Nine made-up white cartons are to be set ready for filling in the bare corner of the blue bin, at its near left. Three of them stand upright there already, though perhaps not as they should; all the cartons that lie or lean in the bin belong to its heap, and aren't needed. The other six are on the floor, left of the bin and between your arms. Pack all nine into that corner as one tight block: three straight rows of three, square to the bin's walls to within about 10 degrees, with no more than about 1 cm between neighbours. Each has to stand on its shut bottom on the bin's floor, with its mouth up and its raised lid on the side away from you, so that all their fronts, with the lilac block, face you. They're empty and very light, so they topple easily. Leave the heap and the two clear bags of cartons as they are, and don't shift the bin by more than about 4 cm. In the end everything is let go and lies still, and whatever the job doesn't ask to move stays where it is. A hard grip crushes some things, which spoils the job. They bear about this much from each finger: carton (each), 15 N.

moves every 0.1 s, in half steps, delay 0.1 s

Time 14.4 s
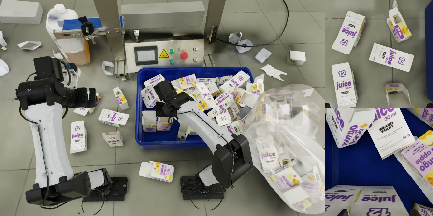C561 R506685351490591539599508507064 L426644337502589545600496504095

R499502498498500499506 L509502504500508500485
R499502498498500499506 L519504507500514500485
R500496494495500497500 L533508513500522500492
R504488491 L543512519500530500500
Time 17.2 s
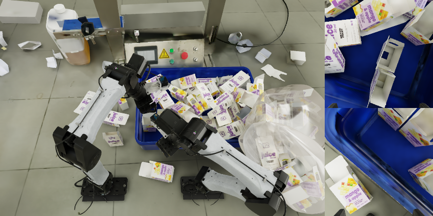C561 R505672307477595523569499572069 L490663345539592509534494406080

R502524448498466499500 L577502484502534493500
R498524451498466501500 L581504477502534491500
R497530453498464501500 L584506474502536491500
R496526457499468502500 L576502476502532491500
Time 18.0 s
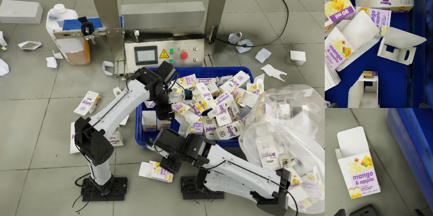C561 R505684293476596512540499592069 L512668337540592497502496400080

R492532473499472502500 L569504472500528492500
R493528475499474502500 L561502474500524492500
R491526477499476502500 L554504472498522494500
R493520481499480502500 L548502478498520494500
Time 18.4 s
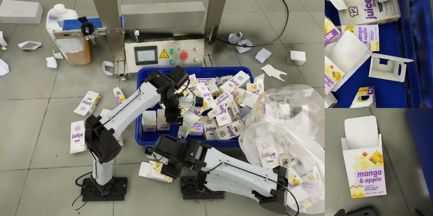C561 R505690289477597508528499596069 L521669333540591492489497401080

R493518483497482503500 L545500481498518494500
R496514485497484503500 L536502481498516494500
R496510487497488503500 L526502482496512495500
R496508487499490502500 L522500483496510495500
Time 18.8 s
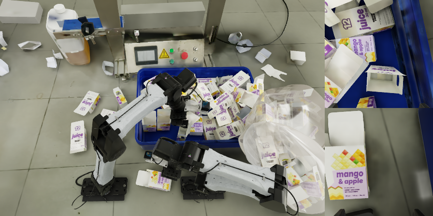C561 R505694287477597506520499598069 L527670331540591491481498402080

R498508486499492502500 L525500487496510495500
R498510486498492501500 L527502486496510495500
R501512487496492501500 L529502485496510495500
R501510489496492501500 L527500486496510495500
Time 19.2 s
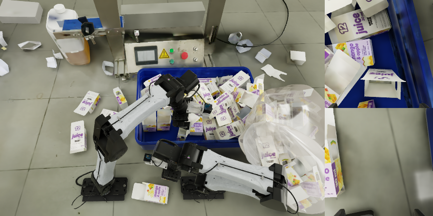C561 R505696286477597505517499599069 L529671330539591489478498402080

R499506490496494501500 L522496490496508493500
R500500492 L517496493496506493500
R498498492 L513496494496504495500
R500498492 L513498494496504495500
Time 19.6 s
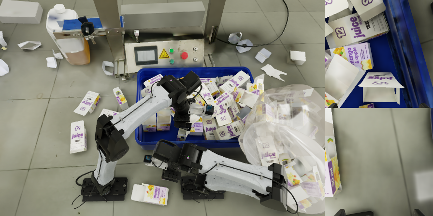C561 R505697286477597504515499599069 L530671329540591489476498403080

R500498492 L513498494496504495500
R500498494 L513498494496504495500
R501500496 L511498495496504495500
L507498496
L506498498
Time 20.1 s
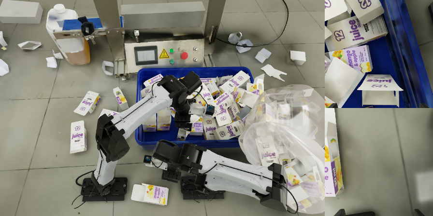C561 R505697285477597503514501599069 L531671329541590487475497403080

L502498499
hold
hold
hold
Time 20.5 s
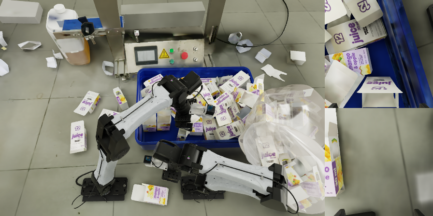C561 R505697285477597502514501599069 L532671328542590486474497403080

R497500488500504494525 L503506503
R491500477497510488525 L508512506503500497500
R483498463497510482513 L508526506
R473492458498512480500 L507540502
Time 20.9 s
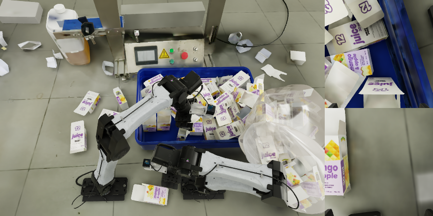C561 R504697281479598500511502599093 L533671329543589487474498403080

R462486448500510479500 L501550498
R462484446501510483500 L499542496
R474488466502512487500 L499526498
R478488473504512491500 L498514499503500497500
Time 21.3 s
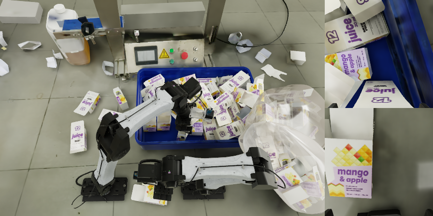C561 R499698271492600497508504600094 L533681329541590485474496404080

R481490476505510490500 L498504499
R480490473505506490500 L495506497
R481490476504506493500 L492506494
R485490492505508496500 L495498495
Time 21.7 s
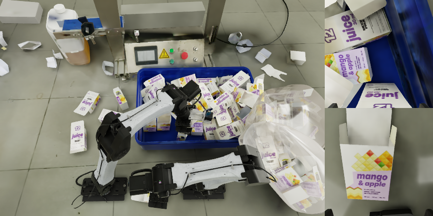C561 R496698265497600497509504600094 L533685329541590485473496404080

R488490493505506496500 L493494496
R488492493505506496500 L492492494502500499500
R487492491505504495500 L490494493
R487492491505504496500 L489496491
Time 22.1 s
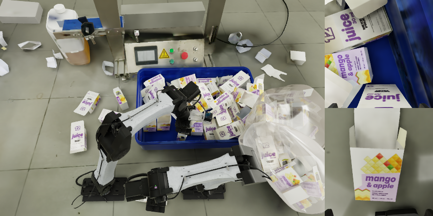C561 R495698262499600497509503600094 L533686329541590486473497404080

R487492491505504496500 L489498491
R487492491505502496500 L489500491
R491492496505504496500 L490494493
R492492502504504499500 L490490493
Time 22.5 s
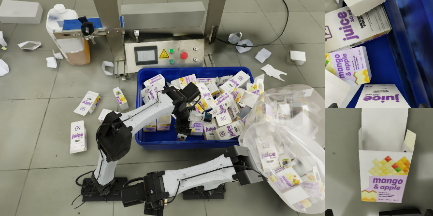C561 R494698260501600497508503600094 L533687329541590485473496404080

R495492505504504499500 L490488495
R495492505 L490488493
R495492505 L490488493
R495492505 L492488494
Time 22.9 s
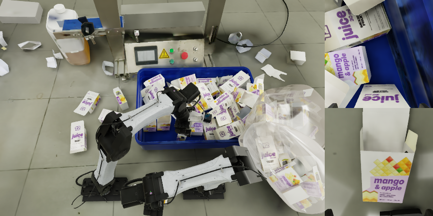C561 R494698260502600497508503600094 L533688328541590485473496404080

R495494505 L495488497
R497498505 L498492501
R499500504
R499500504 L498504501
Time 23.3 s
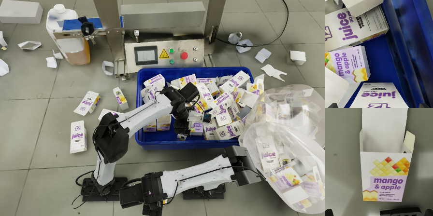C561 R493697260502600498509502600094 L532686328542590486473497404080

L498504501
L498504501
hold
hold
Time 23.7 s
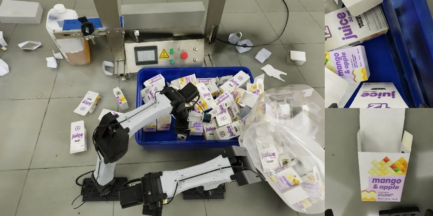C561 R493697260502600499510501600094 L532686328542590486473497404080

hold
R491512498500502506500 L501502502501498502481
R483524499500504515500 L500502500501498502481
R488546501501506516500 L500502500501500502490
R499564504501506516500
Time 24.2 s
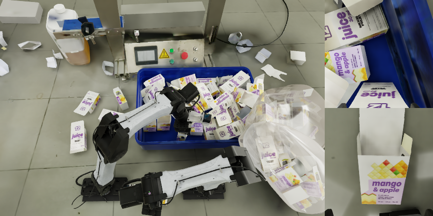C561 R492699260500600499511501599094 L532686328541590486473497404064

R503568503500504515500 L499496502498498501500
R499568502499502513500 L499490502499496502500
R492556500499502511500 L498484507499486502500
R494550500498500509500 L499478511499476502500
